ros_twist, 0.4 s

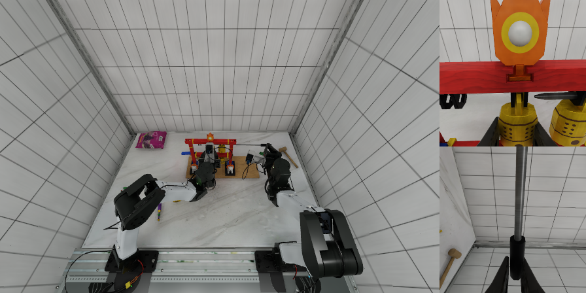R 429 -290 225, 100 -4 0, 0 1 100, 13. L 443 -13 185, 100 -4 1, -4 -100 0, 36. Camera -47 -62 794, 64 1 -77, 0 -100 -1

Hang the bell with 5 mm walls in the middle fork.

right_twist: {linear: {x: 0.000, y: 0.005, z: 0.000}, angular: {x: 0.00, y: 0.00, z: 0.00}}
right_gripper: {position: 0.011}
left_twist: {linear: {x: 0.001, y: -0.001, z: 0.000}, angular: {x: 0.01, y: 0.01, z: 0.00}}
left_gripper: {position: 0.033}
